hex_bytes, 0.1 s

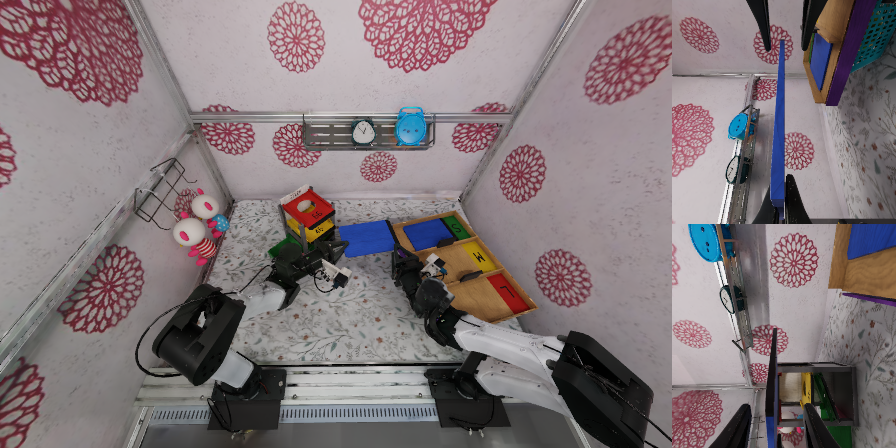R 183 585 378, -24 2 97, 2 100 -2, 40. L 27 580 401, 84 0 54, 0 100 0, 6. Camera 800, 0 77 64, 100 0 0

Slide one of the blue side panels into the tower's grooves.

80080A82980080080090E800800800800800800FFF
